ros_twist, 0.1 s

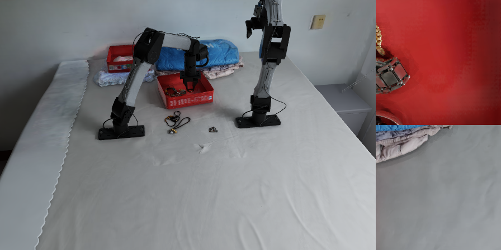R 277 -353 301, 47 2 -88, -1 -100 -2, 92. L 254 -29 46, -1 -1 -100, -11 -99 1, 28. Camera -1049 153 856, 78 -10 -62, -13 -99 0

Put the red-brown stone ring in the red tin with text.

right_twist: {linear: {x: 0.000, y: 0.000, z: 0.000}, angular: {x: 0.00, y: 0.00, z: 0.00}}
right_gripper: {position: 0.092}
left_twist: {linear: {x: 0.005, y: 0.004, z: -0.040}, angular: {x: 0.00, y: 0.04, z: 0.01}}
left_gripper: {position: 0.022}
